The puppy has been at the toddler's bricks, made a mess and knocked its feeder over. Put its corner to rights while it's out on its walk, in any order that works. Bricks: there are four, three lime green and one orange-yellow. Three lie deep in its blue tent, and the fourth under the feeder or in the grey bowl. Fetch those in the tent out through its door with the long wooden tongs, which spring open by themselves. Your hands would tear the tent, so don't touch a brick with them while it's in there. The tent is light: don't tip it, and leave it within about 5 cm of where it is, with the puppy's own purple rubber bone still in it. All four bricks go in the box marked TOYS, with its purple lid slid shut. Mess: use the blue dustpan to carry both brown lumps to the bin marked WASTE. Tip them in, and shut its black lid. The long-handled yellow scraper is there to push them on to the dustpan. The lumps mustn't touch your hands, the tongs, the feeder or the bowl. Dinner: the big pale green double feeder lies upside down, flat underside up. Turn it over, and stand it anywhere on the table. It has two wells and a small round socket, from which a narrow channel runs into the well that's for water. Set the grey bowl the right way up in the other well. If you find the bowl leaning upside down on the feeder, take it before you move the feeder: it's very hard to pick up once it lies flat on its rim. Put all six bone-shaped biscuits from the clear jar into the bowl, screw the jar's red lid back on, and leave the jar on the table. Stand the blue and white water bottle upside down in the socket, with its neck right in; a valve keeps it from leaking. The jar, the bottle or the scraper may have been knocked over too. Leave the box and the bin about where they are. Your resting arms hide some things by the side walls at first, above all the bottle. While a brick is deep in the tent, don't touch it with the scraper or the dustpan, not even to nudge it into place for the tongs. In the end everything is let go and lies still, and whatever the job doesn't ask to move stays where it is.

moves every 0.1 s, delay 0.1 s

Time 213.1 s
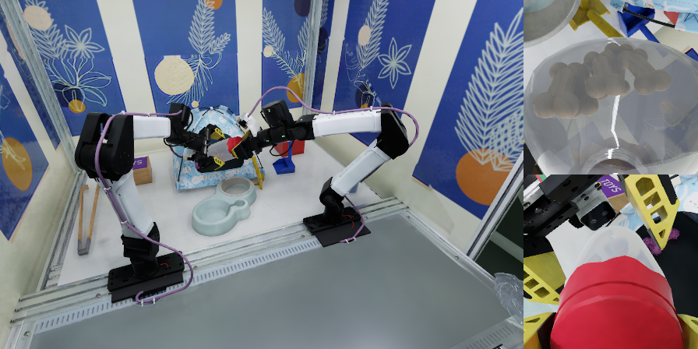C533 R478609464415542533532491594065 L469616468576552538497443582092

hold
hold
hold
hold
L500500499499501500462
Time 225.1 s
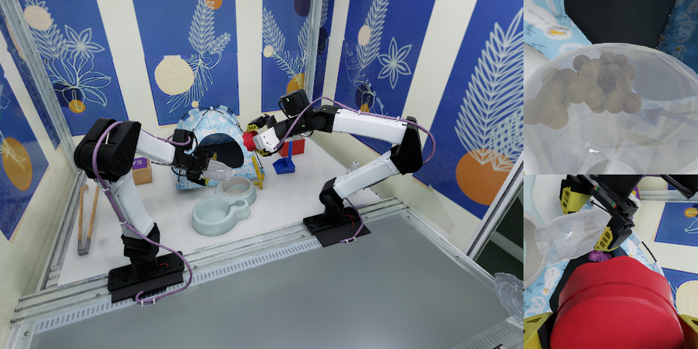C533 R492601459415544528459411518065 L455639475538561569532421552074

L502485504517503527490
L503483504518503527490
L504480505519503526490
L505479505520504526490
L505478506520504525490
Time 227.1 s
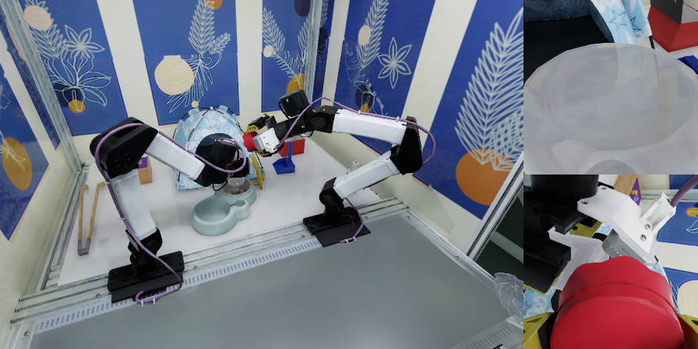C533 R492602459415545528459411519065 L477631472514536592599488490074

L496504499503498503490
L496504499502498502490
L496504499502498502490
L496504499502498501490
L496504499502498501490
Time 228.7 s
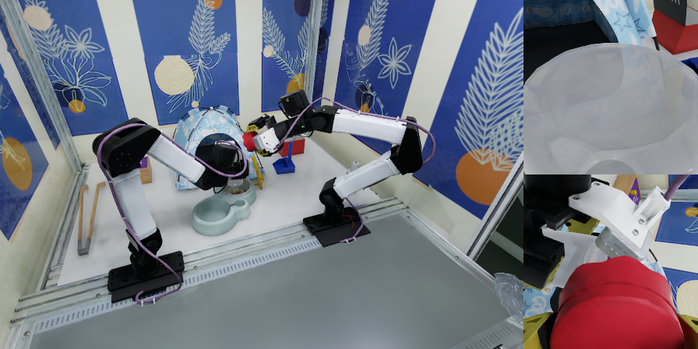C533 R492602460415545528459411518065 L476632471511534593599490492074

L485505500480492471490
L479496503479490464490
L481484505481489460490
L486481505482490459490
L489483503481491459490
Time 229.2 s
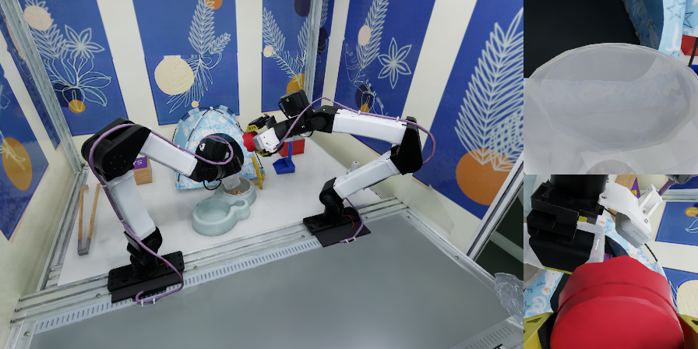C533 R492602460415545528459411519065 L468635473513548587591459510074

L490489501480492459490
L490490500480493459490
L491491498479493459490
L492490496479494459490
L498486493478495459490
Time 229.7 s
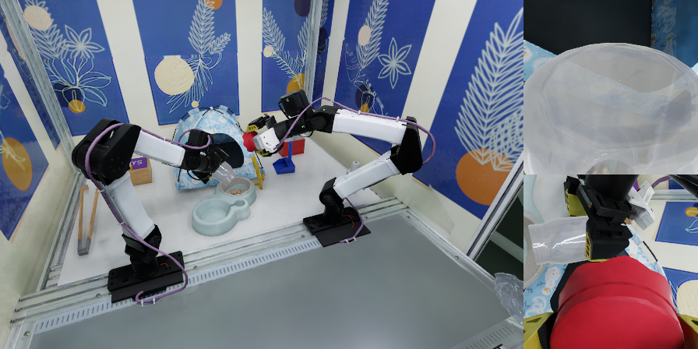C533 R492602460415545528459411519065 L459637475524559577561429535074

L504482489476497460490
L514473486475500461490
L521466484474502461490
L527460481473504462490
L529459479472506463490
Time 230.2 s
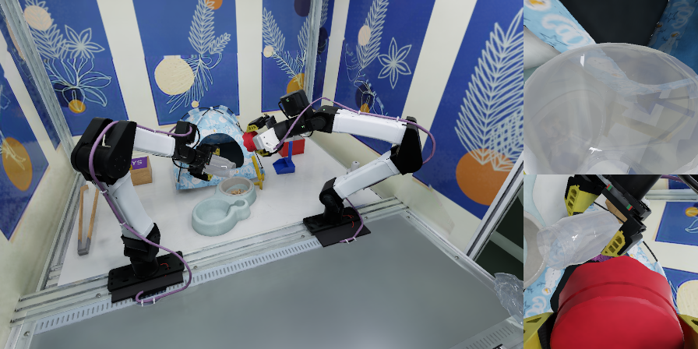C533 R492602460415545528459411519065 L459633474545563563526423559074

L528461479472507465490
L526465481473507468490
L522473483476506473490
L518477484479505477490
R496500502 L512480488484504483490
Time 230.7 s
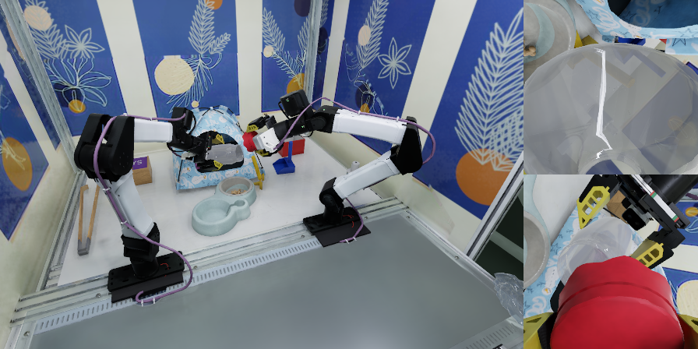C533 R492602460415545528459411519065 L468621471569556546504434575074

R492500504500500501490 L506483492489503488490
R488502505 L503485494492502492490
R485504505 L502488494494502494490
R488504503500499501490 L501488495494502495490
R492504502500499500490 L501488495495502495490
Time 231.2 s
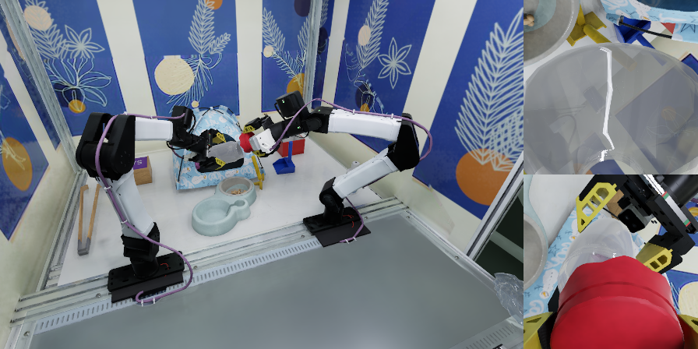C533 R489603461415545528459411519065 L470619470573554542499439579074

R496499500 L501488495495502495490
R498497499 L501491495496502496490
R499498499 L501496495496501497490
R499498499 L501498496497501498490
R499498499 L500500498
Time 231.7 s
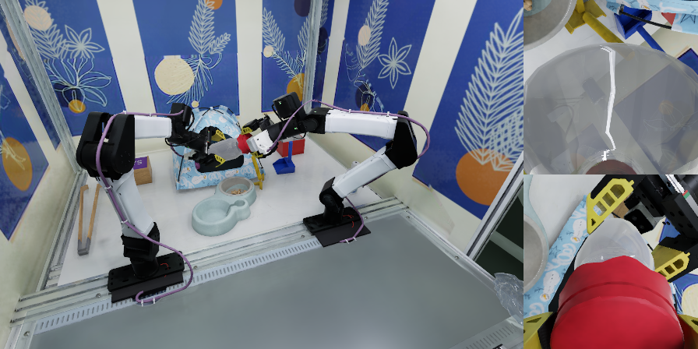C533 R487605462416546528458411519065 L470616469576552538498442582074

R499498499
R499498499
hold
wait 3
R497500500506496499490
R495500500513493497490
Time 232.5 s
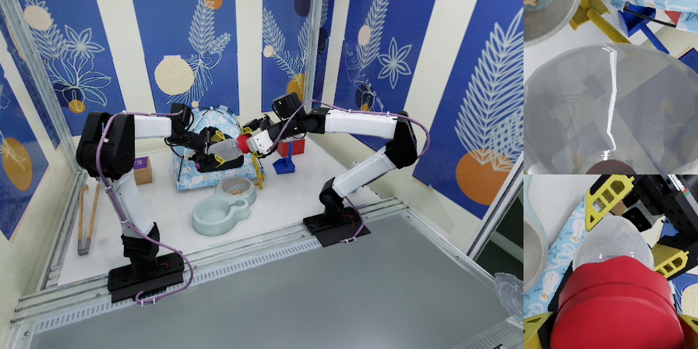C533 R487605462415546528458411519065 L470616469577552537498444583074

R495501499513493497490
R496503498511494497490
R498503498507496498490
R499504499505497498490
R498505500503499498490
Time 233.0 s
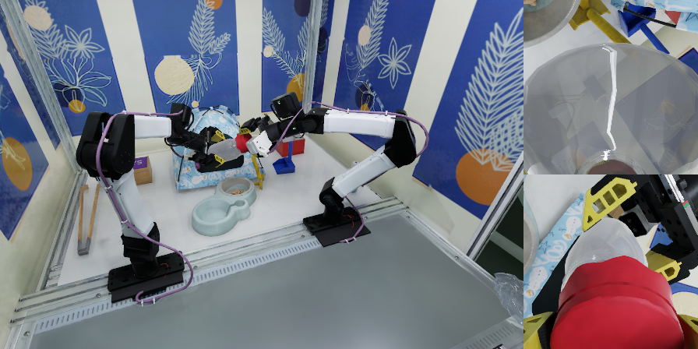C533 R486604462415544527456410507065 L470616469577552537498444583074

R495504501503499499490
R491506503
R489507504
R487508505500501500490
R487509504498502501490 L502499499
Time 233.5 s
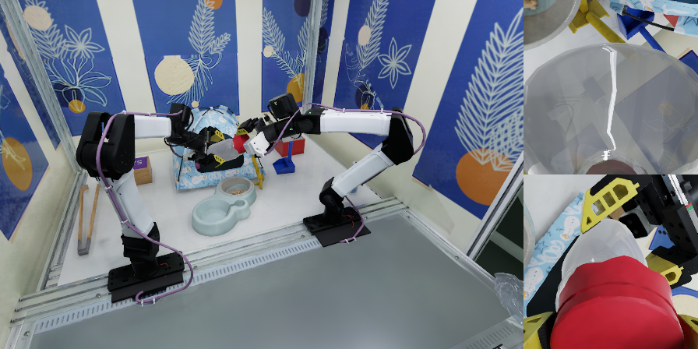C533 R483605463415544528456411505065 L469617469576552539497444583074

R487510503494503502490 L504498498
R488510501490504503490 L507497496501503499490
R489509499489504503490 L509495494501504498490
R490508499490504504490 L510494493500505497490
R491507498492503503490 L512492492500506495490
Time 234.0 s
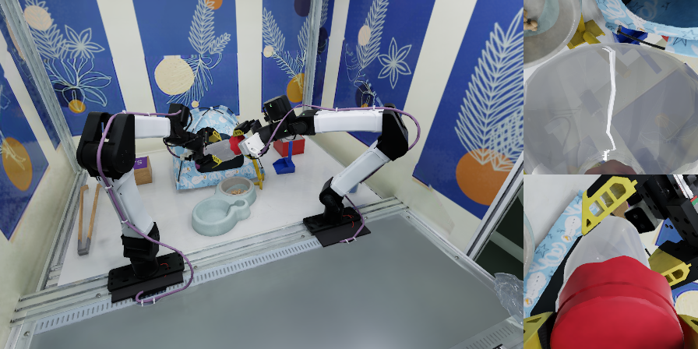C533 R480608465416545529457411513065 L466618471571556543496443582074

R492506497494501502490 L513491491500506495490
R493505496496500502490 L514491491500506494490
R493504496497499502490 L514490490500506494490
R494503496 L515490490500507494490
R494503496 L515490490500507494490
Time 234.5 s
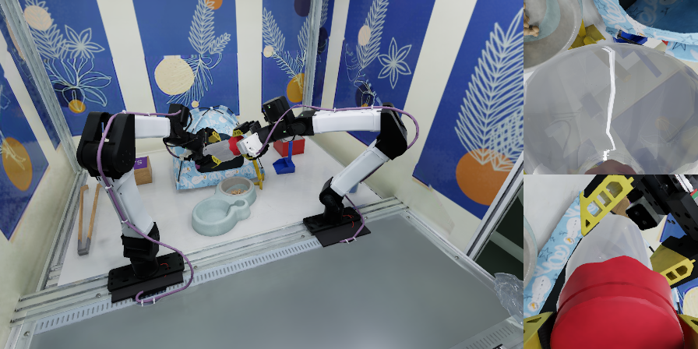C533 R480608465416546530458411518065 L466619472571556543496443582074

R494504496 L515490490500507494490
R494504496 L515490490500507494490
R494503496 L515490490500507494490
R494503496 L515490490500507494490
R497504494500498500490 L515490490500507494490
R500505493501497498490 L515490490500507494490
R507503491504495497490 L515490490500507494490
R513501489506493496490 L515490490500507494490
R518499487507493496490 L515490490500506494490
R521498489508494495490 L512491492500505495490
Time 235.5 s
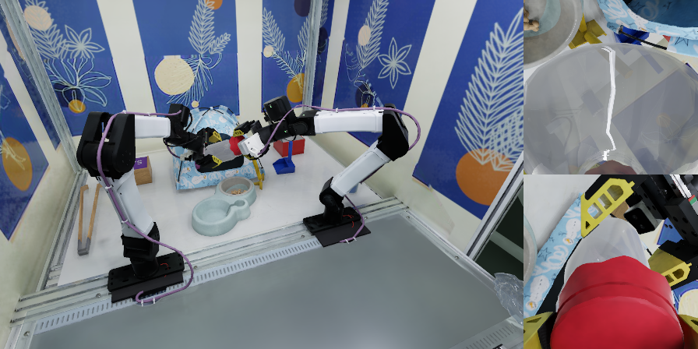C533 R481607464415545529458411514065 L467618471573555541497443582074

R518500491507495496490 L506493496500502497490
R515502492505495496490 L500495500
R512504494503496496490 L496497503
R510505495502497496490 L494498504502497502490
R508506495501498496490 L493500505502497502490
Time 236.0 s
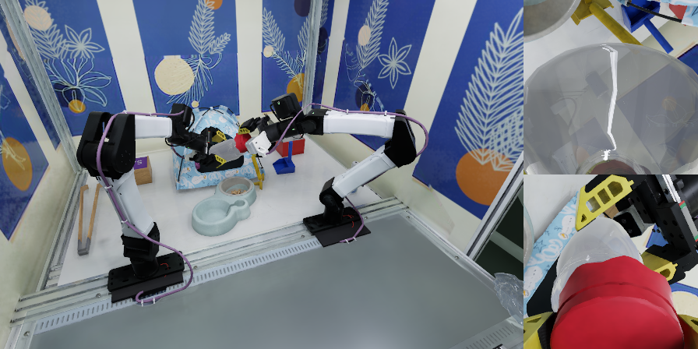C533 R485604462414542528457410505065 L471616468578551535499445583074

R507506496500498497490 L493500505502497502490
R507506496500499497490 L493501504502497503490
R507506496500499497490 L494501504501497503490
R505505497 L495502503501497502490
R503505499501499498490 L496503502
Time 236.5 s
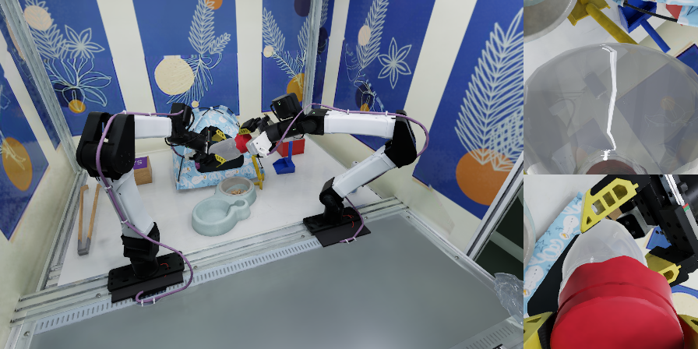C533 R485604461414543528457410504065 L471616468578551537498444582074

R497506501 L497503501
R493507502 L498503500
R489509503500500499490 L499504500
R486509505 L499504500
R486508506498501502490 L499504499
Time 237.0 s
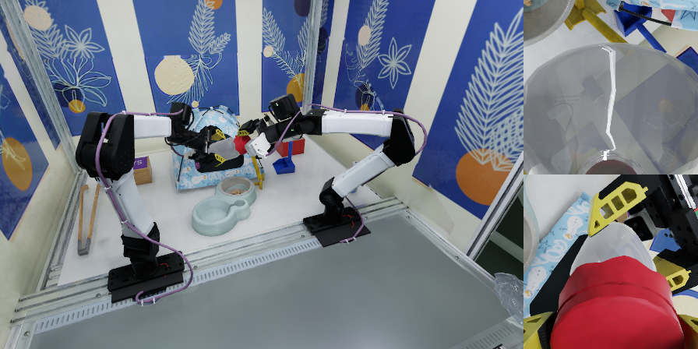C533 R484606462415545528455411504065 L470616469576552539498442582074

R485507505496502503490 L500503498
R487507503492504504490 L501503498
R489506502489505504490 L501503498
R491506501489505504490 L500503498
R493506500490504503490 L500503498
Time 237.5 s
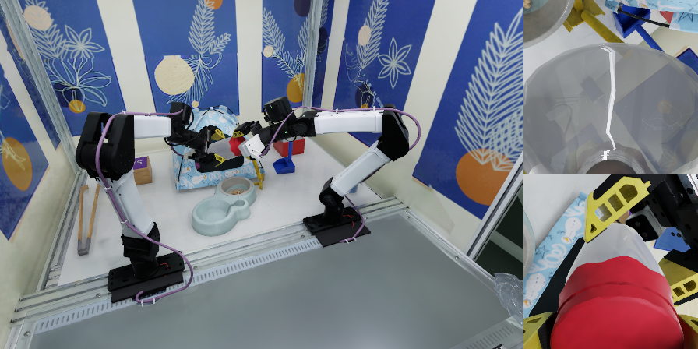C533 R480608464415545528457411511065 L470616469576552539497442581074

R494505499493503502490 L500503498
R495505499495502501490 L501502498
R496504499497501501490 L501501498
R497503499
R497502499
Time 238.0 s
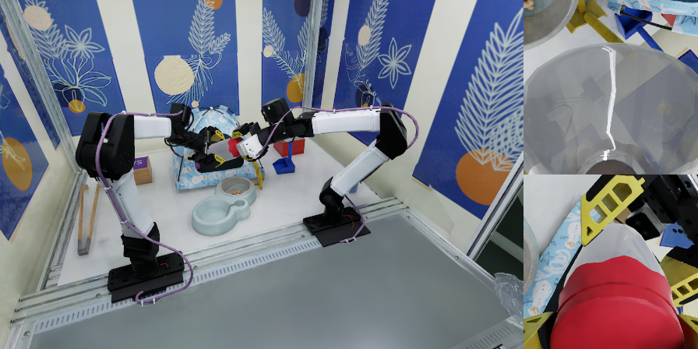C533 R479609464415545528458411517065 L470616469576552539497443582074

R497502499
R497502499
R497502499
R497502499
R498502499
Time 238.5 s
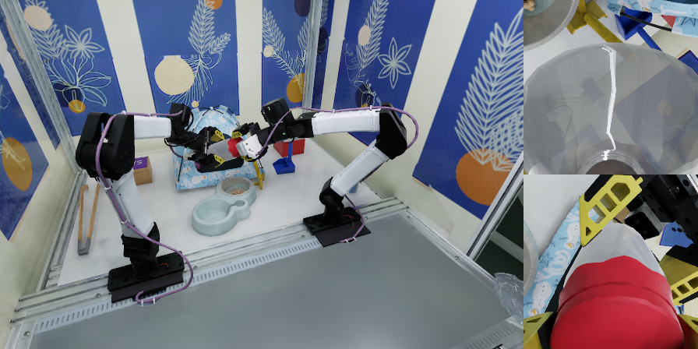C533 R479610464415545528459411519065 L469617469576552539497443582074

R499501499
R499501498
R499501498
R499501498
R499501499493503502490
R499501499487507504490 L502499499
R500501500476513508490 L502499500
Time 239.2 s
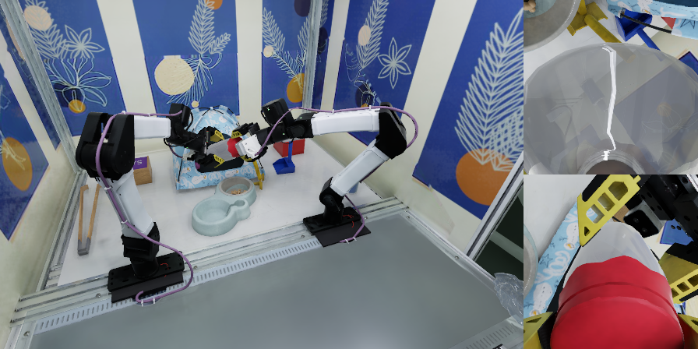C533 R478610464415544529460411520065 L469617469576552539497443582074

R500501500469517511490 L502499500
R500501500463520513490 L502498500
R500500500461521513490 L502498500
R501500500461521513490 L502498500
R501501500462521513490 L502498500
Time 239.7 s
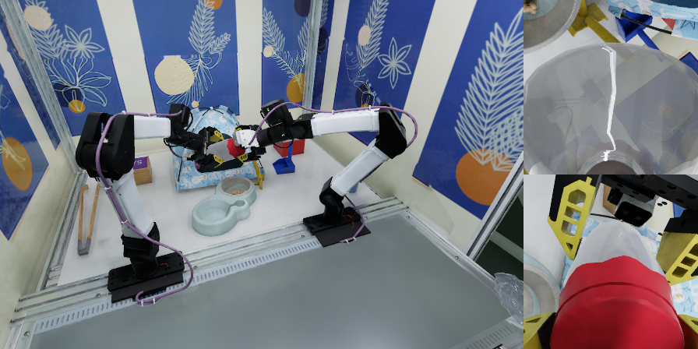C533 R478610464415544530481422560065 L469617469576553539497443582074

R501501500464520512490 L503498500
R501501500466519511490 L503498500
R501501500468518510490 L503498500
R502501500470516509490 L503498500
R502501501473515508490 L503498501
